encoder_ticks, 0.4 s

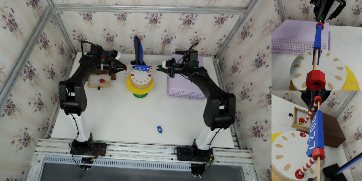R joints 8 107 82 -15 -64 -63, 424 -82 243, 20 94 -27, 89 -6 45, 11. L joints -3 115 96 -42 75 59, 425 115 238, 7 -97 -23, -100 -7 2, 8. Camera -140 16 950, 50 3 -86, 5 -100 -1
2143,3261,2982,1882,1316,1330,11,2013,3354,3136,1570,2900,2717,8

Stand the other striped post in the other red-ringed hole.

2143,3261,2982,1882,1315,1330,0,2008,3353,3138,1572,2883,2716,0
